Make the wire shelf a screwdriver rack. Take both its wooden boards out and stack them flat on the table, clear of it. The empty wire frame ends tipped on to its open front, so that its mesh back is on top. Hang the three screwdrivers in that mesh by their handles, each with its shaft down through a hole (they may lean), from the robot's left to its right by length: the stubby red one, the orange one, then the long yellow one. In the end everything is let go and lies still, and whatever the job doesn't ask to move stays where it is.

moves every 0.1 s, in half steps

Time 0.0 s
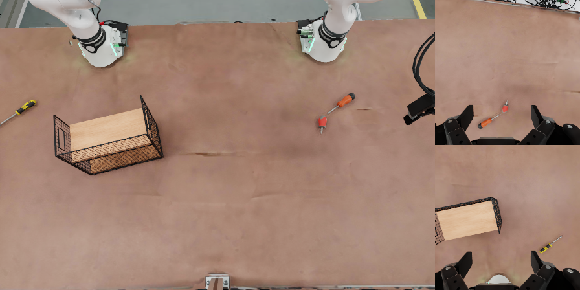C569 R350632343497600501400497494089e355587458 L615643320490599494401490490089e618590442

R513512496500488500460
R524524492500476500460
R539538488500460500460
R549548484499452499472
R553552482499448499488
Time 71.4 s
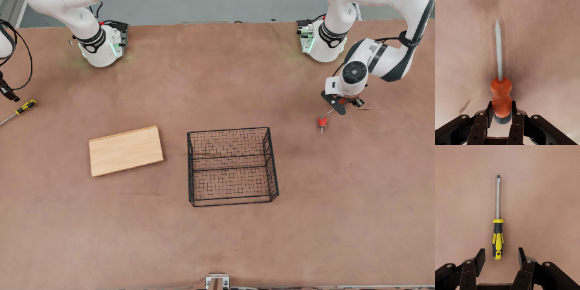C569 R277737399494600496432499573055e336589462 L635752401538589527441500581031e617590441

R504504499 L499508501
L499508501
L499508501
L499508501
L499508501
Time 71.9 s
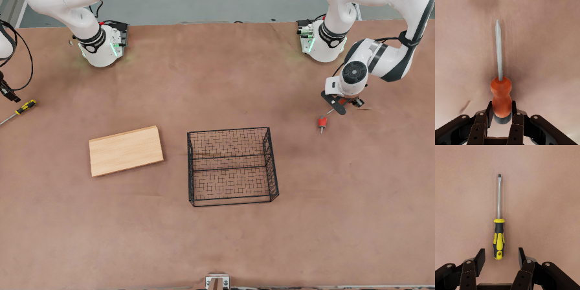C569 R277737398494600496432499573055e336589461 L635752401538589527441500581031e617590441

L499508501
L499508501
L499508501
L499508501
L499508501
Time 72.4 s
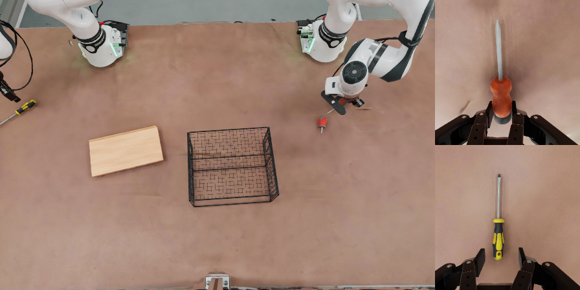C569 R277737399494600496431499573055e337589459 L635752401538589527441500581031e617590442

R506524494499504499500 L499478501
R510548487499506499500 L499448501
R505554489501504504500 L499438501
R491564497506502511500e565530318 L486414497500504497490
R483576506512502514500e550542321 L469396495497510497490
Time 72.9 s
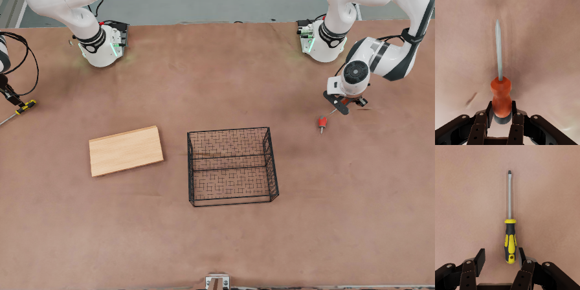C569 R281742394499600490434507575055e341590446 L637747399541587527441502581031e618589446

R478580515513500512500e527548345 L456390497497512497490
R475570523513500510500 L442390494497516494490
R472552520509502505500 L435396493497520492490
R475534512 L429400490497522489490
R477516506 L442424497500516492490
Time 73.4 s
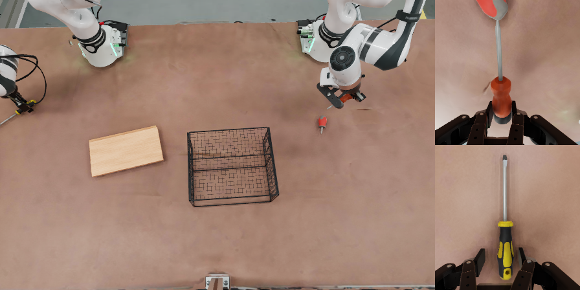C569 R280754396496600497433500574055e345597425 L629733395549585519450509586031e619587459

R482506505497502503494 L442426497498514490490
R485500507499502504494 L443424495498512487490
R487498507499502504494 L436416491497514486490
R487498507 L445428497497512489490
R489498509499502504493 L442424497497512489490
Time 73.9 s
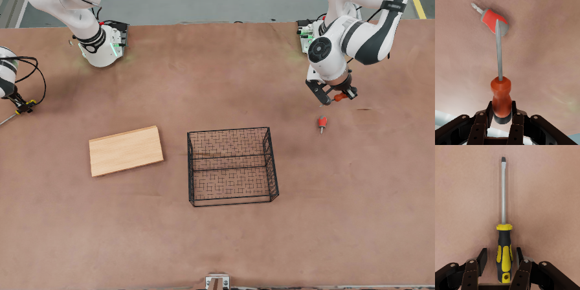C569 R279755395495600496433499575049e344598424 L619721389560579510463517591031e618586463

R492498509499502501493 L443422498497514486490
R496498507499500501493 L438414495495516485490
R499498504 L448428500497512489490
R501498501500500500494 L445428497497514486490
R506498500500500500494 L445428494497516483490
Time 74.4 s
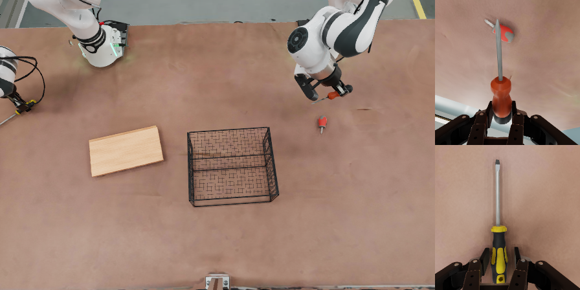C569 R277755396494600496434499575040e343598424 L609711385568574501474523594031e615586464

R506498500499500499494 L438422487495518479490
R506498500 L450436491497514483490
R506498500499500499464 L446442484497516480490
R506498500499500499464 L443444478495518476490
R504498499499500499464 L437442476495522473490
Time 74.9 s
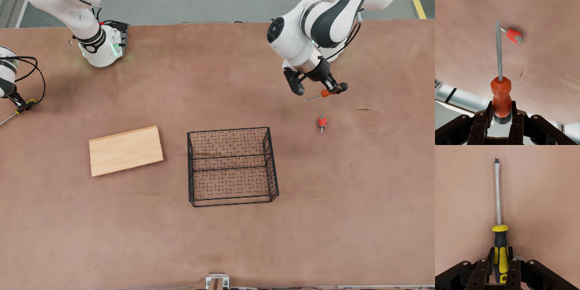C569 R278755396494600497434499575024e343598424 L599700380574566489489529595031e612587463

R504496499499500499476 L425442472494524472490
R503496500499500499476 L420444470492524470490
R503496500499500499476 L425448472494522472490
R503496500 L423452473494522472490
R501496499 L420452470494524469490
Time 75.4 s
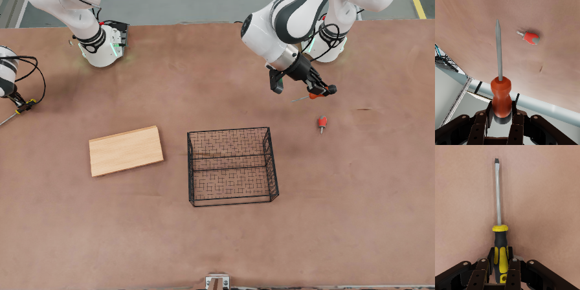C569 R278755396494600496434499575024e343598424 L586694374580554474508534594031e605588457

L427456474494522472490
L423460473494522472490
L422462472492522470490
L429464476494520472490
L426466476494520472490
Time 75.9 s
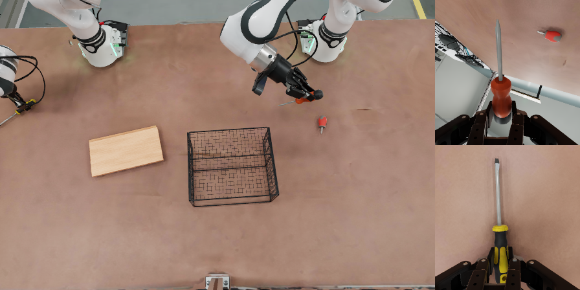C569 R278754396495600496434500575024e343597425 L572689366582539457529536589031e596591449

L422466475492522470490
L429466479494520472490
L425464477495522470490
L420462476494522469490
L429462479495520470490
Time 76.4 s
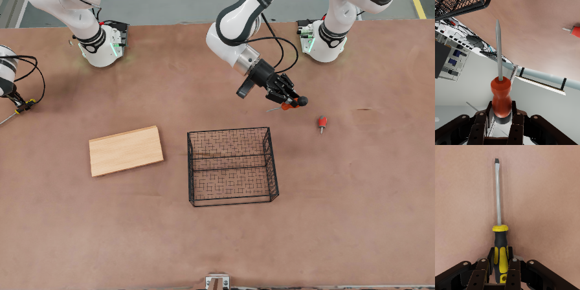C569 R278754396495600496434500575024e343597425 L557686358577522441550536579031e586597442

L425462477497520469490
L422460475497522466490
L429460479497520469490
L426460479497520469490
L423458479495522468490
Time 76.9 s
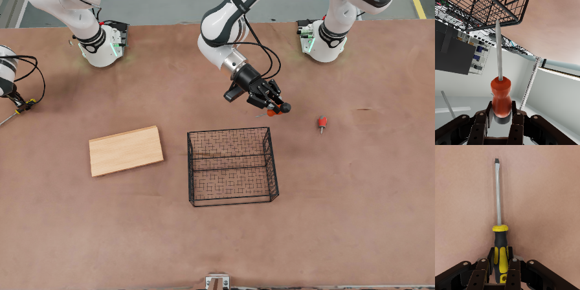C569 R278754396495600496434500575024e343597425 L542684351568507427568531567031e578602437

L432458481495518470490
L429456479494518469490
L425456475494520466490
L433456477492518468490
L430458477492518468490
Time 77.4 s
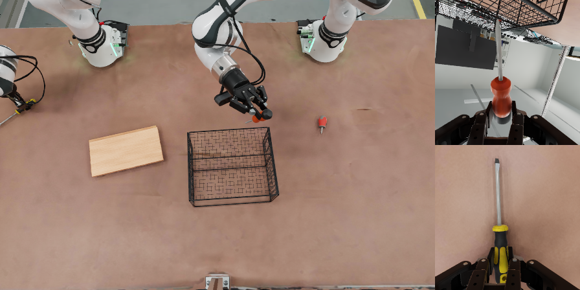C569 R278754396495600496434500575024e343597425 L528681344555493417582522552031e573607435

L426456476491518466490
L433456480491516469490
L429456479491516469490
L425456475492518468490
L430458477492516470490
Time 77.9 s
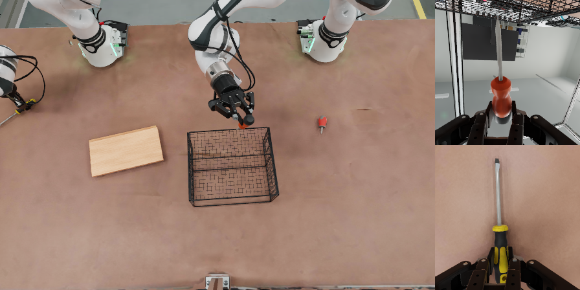C569 R278754396495600496434500575024e343597425 L515678338541481411591512539031e569611433

L436472480492516473490
L443484484494512475490
L449492487494510477490
L465488494497506483490
L477494500498500487490
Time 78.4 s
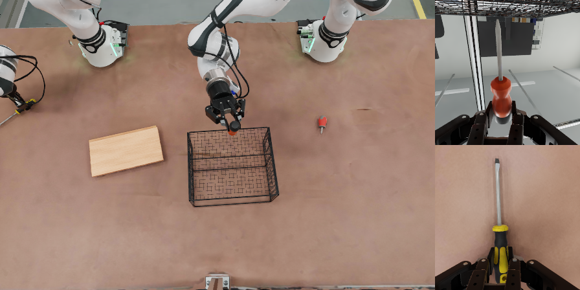C569 R278754396495600496433500575024e343597425 L505680333527473407596502527031e566615431

L487494504498498490490
L492492506498496493490
L493492507498496493490
L495490509497496494490
L496490507497496494490
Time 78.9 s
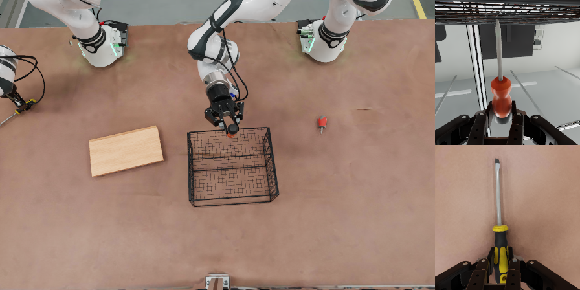C569 R278754396495600496433500575024e343597425 L504684333526474407596500527031e564617430

L496488507496496496490
L496486507496496496490
L497482509496496496490
L499480510497496497490
L499474510496496499490
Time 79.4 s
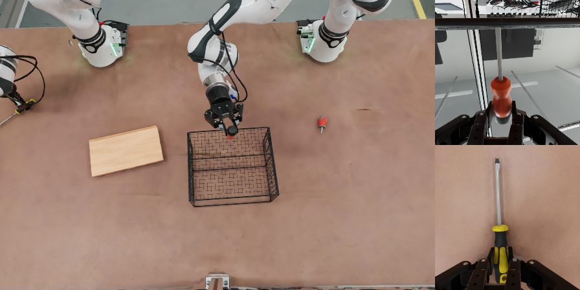C569 R278754396495600496433500575024e343597425 L504687333525474407596499527031e563619430

L499470510496496499490
L499470510496496499490
L499470510496496499490
L502472510496496499490
L503478508
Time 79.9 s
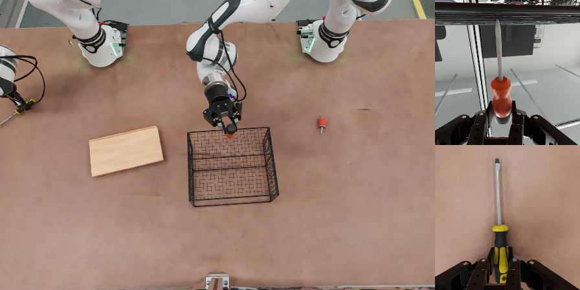C569 R278754396495600496433500575024e343597425 L503685334526472408596500527031e563619430

L506486506
L509492503
L508494500
L507496501
L507500501
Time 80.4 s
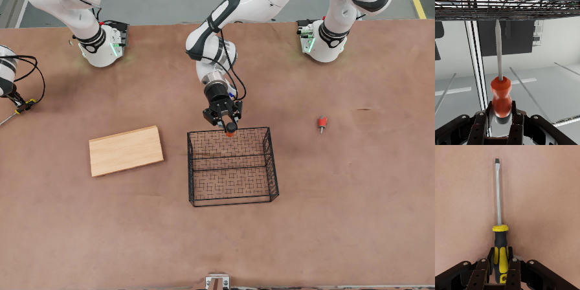C569 R278754396495600496433500575024e343597425 L503683334527471408596499528031e563618431

L506502503
L503504503
L500504503
L500504503
hold
hold
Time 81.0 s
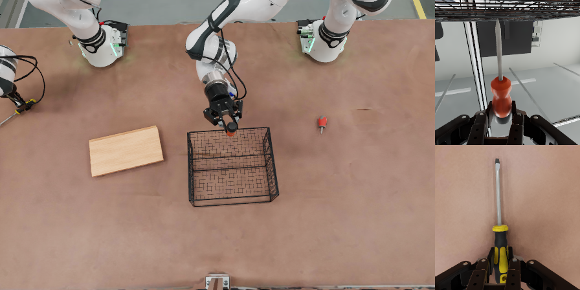C569 R278754396495600496434500575024e343597425 L503683334527471408596499529031e563618431

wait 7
L500504500
L500506500499500504490
L500506500
L500506500
L500510500
L500516503
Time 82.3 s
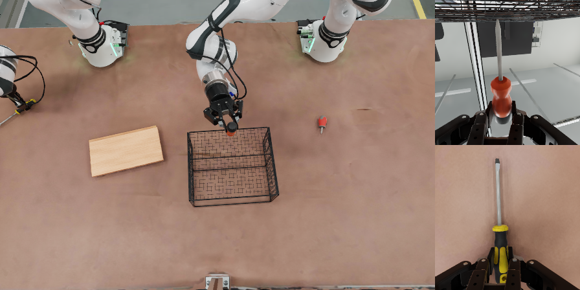C569 R278754396495600496434500575024e343597425 L503683334527472408596499528031e563618431

L500520503
L497524503
L496528504
L496528504
L496530504
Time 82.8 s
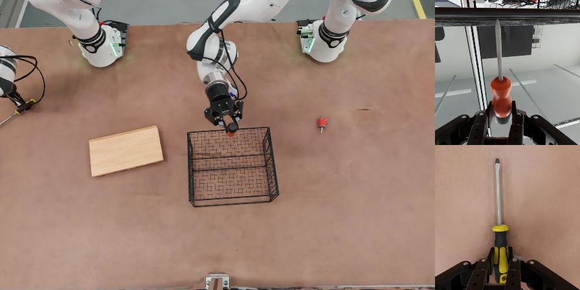C569 R278754396495600496434500575024e343597425 L504686335527473408596499528031e562619431

L496530504
L494528503
L494530503
L496530501
L496528501
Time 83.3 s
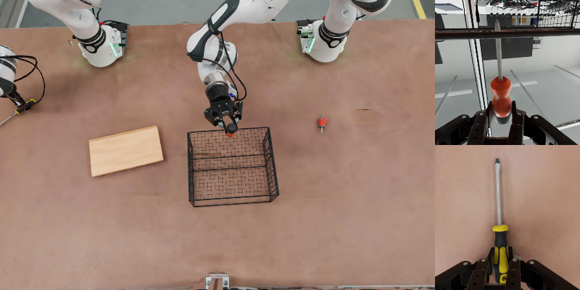C569 R278754396495600496434500575024e343597425 L503689336526473407596499527031e561620431

L496528501
L496526501
L496524501
L496524501494496503490
L496524501494496503490
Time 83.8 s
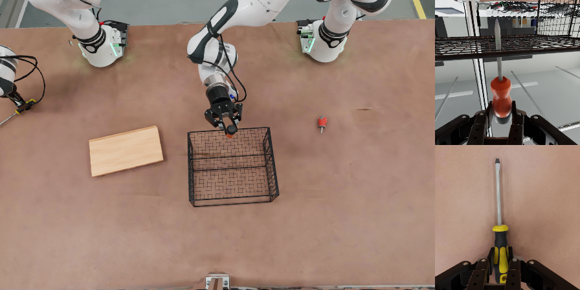C569 R278754396495600496434500575024e343598425 L503692336525474407596498527031e561621430

L496524501494496503490
L496524504494496503490
L496524504494496503490
L496522504494496503490
L496522504494496503490
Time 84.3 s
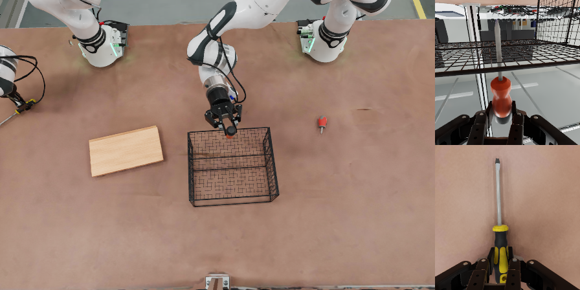C569 R278754396495600496434500575024e343598425 L503696337525475407596498527031e559623430

L494522503493496504490
L494522503492496503490
L494522503492496503490
L494524503492496503490
L494522503494496503490
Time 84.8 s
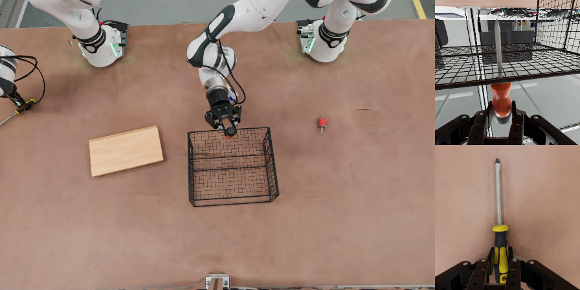C569 R278754396495600496434500575024e343598425 L503699338525474407596498527031e558625429

L494522503494496503490
L494522503493496504490
L494520503493496504490
L494516503492496503490
L496512501493496502490
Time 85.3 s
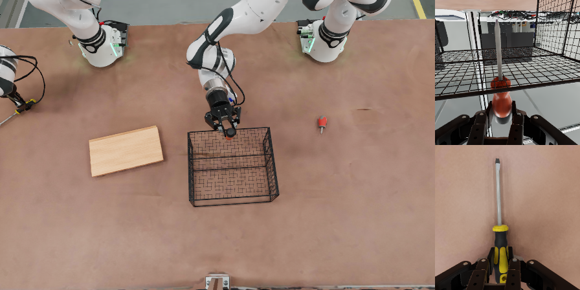C569 R278754396495600496434500575024e343598425 L503702338526475407596498527031e557627429

L496508501493498502490
L496508501494498503490
L496508501494498503490
L496508501494498503490
L497508500494498503490
L497508500
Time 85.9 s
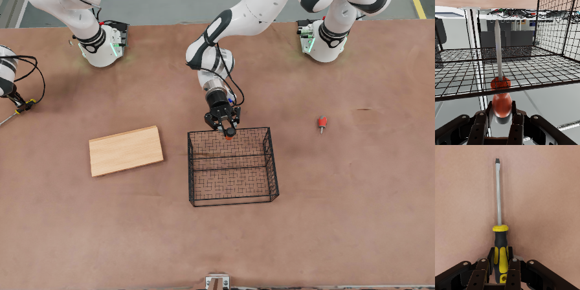C569 R278754396495600496434500575024e343598425 L503702338527472408596500528031e556629429

L497508500
L497508497
L499508499
L500508497
L501508499
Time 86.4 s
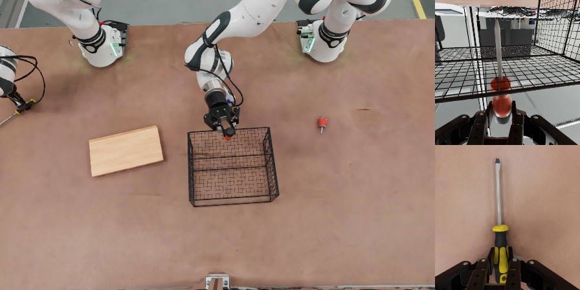C569 R278754396495600496434500575024e343597425 L502702338528471408596501528031e555630429

L501508499
R500470500 L501508499503500500521
R500440500 L501508499503500500521
R507436498 L501508499503500500521
R531422488491502495490 L501502499501500499514
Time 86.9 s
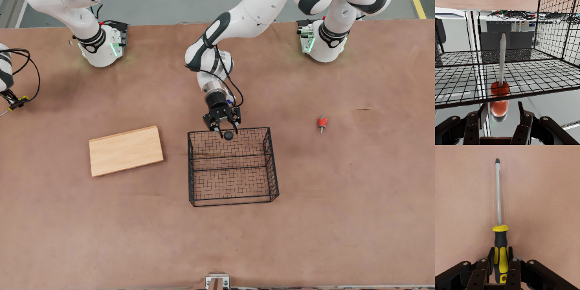C569 R273748397490600501434492574024e345595429 L502704338527473408596500528051e555631429

R552416486490502490490 L501490499
R562418485488502486490e411454759 L500484497
R586420477487504479490e407470766 L495488517
R598414470488504475490e417484759 L489496537
R601402461485504475490e437496739 L485502555
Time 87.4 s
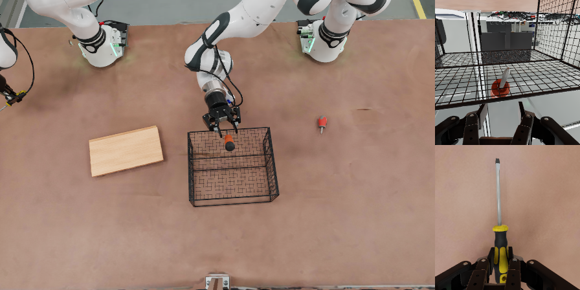C569 R279739398492599508434489575024e340589450 L502705339527473408596500528052e554631429

R577410460481504479490 L487502551
R567410459484502482490 L488506558497498500500
R566416466491502483490 L494512561497498503500
R574416466498502484490 L496516565497496503500
R560430472498500487490 L497512552
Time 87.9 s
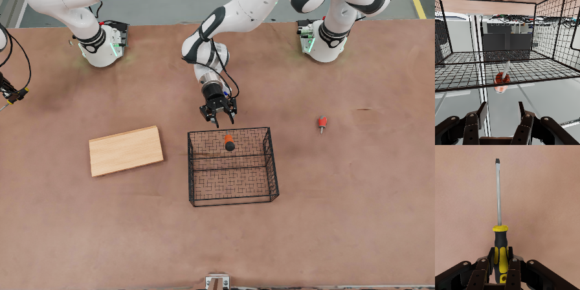C569 R292725392503600506436498577024e335590474 L499707350528474408596501528052e552632433

R563428472498502487490 L511508541496490510500
R569424472498502484490 L525506532495484517500
R580416469498504482490 L536504526496480524500
R573426470495504482490 L529502519496484518500
R577424469494504480490 L529504519498482520500
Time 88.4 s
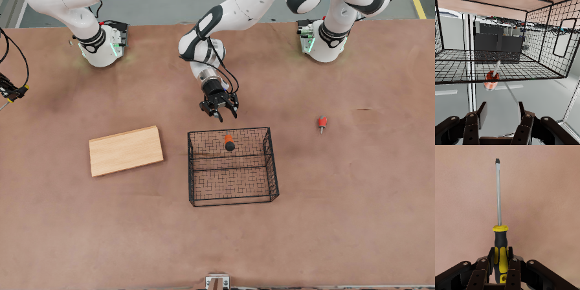C569 R300716389508599510438497578024e335590479 L503708356537476410593511536052e550634434

R583422469495502479490 L534504519498480520500
R594414466497502477490 L540506522499478524500
R580424469497502480490 L531506516499482518500
R581422467497502480490 L534506516498482520500
R586420469498502479490 L539506518499480521500
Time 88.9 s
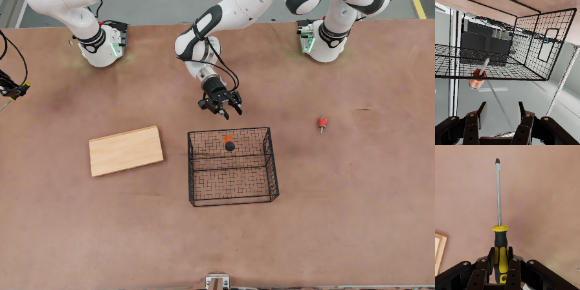C569 R310706385515598513440498580024e335591481 L508709359550481415586524545052e550634434

R594414469498504476490 L544508520499478524500
R580424472497502480490 L533506515499482518500
R582422473497502480490 L534504514498480520500
R587418473498502479490 L537504516499480521500
R596410470498502476490 L543506519499478524500
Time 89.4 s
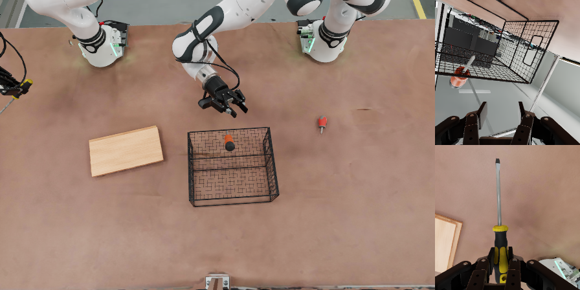C569 R321696381522596516442500581024e334591481 L515711362561489422576535554052e551634433

R582422473497502480490 L534502516499482518500
R583420474497502480490 L537500513498482520500
R587418476498502479490 L540498516499480521500
R594410474500502477490e507498501 L546498519499478524500
R580424477498500479490e507498501 L537492513499482518500
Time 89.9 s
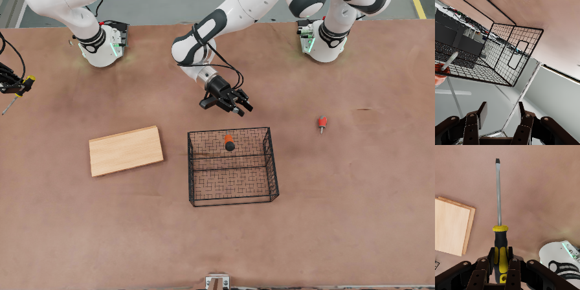C569 R332686377530594518444502583024e334591479 L521714365571498429564545562052e552633431

R580422477500500480490 L538490512499482518500
R582422476501502479490 L543492513499482521500
R590416470502502477490 L547496515499480524500
R576430473501500482490 L537494511500484520500
R577430472503500483490 L538496509500486523500
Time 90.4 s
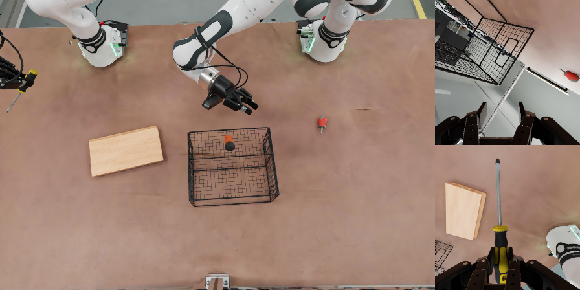C569 R342675375537591520446504584024e335590478 L527714367578506438550554568052e555631429

R581428470504500482490 L541500509502484524500
R590420467505502480490 L547502512500482525500
R576432470503500483490 L543498508500488520500
R577432469504500482490 L545498508499488521500
R584430470505500480490 L550500512500486523500
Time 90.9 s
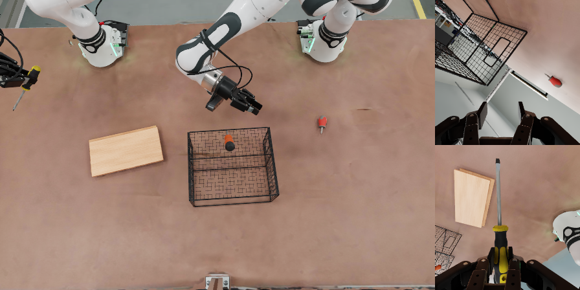C569 R353666371544587522448504585024e336589474 L533717368583518447533560573052e559627426

R593424467505502477490 L554500513500484525500
R579436470504500482490 L547496509500488520500
R583440469504500482490 L548494508499488521500
R591440469504500479490 L551498510499486521500
R603436466505502477490 L555502512499484524500
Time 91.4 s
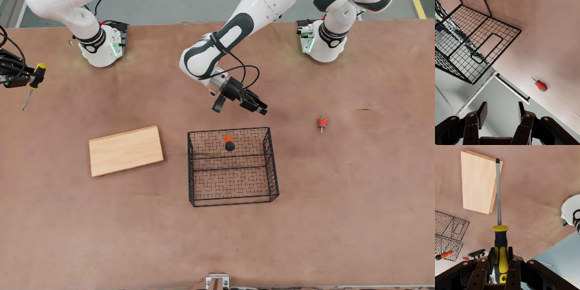C569 R365657367552582525450505587024e338588468 L539719369585529457516564575052e564622424

R586444472502500480490 L548498510499488518500
R589448469504500479490 L550496509499488521500
R596450467505502477490 L551498510499486521500
R607450464508502474490 L557500513499484524500
R587458470504502479490 L550496509499488518500
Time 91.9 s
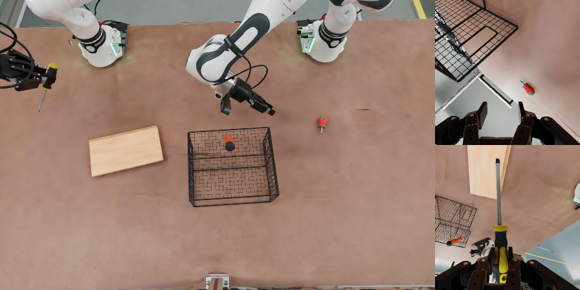C569 R378652362559576528453505588024e341588462 L546722370585541466499565576052e571616423

R590462467504500479490 L551496510499488521500
R597464466505502477490e537498458 L553498512498486523500
R608462463507502473490 L557500513498484526500
R589468469505502477490 L550494512499488518500
R587476467505502477490 L553494512499488518500
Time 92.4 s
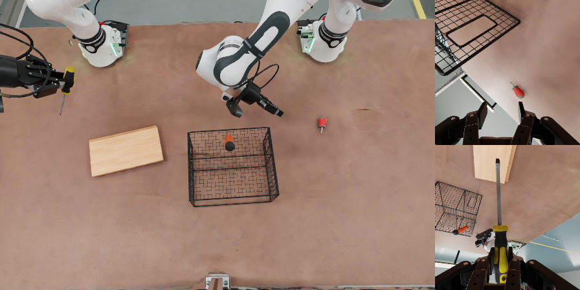C569 R393651357566569530455504589024e346588455 L552724370581553475481564575052e579610423

R590480464507504476490 L553496515498486520500
R601480461507504473490 L557500516498484523500
R584480467504504479490 L550496515499488518500
R587486464504504479490 L553496515498488520500
R594488460504504476490 L554496516496486521500
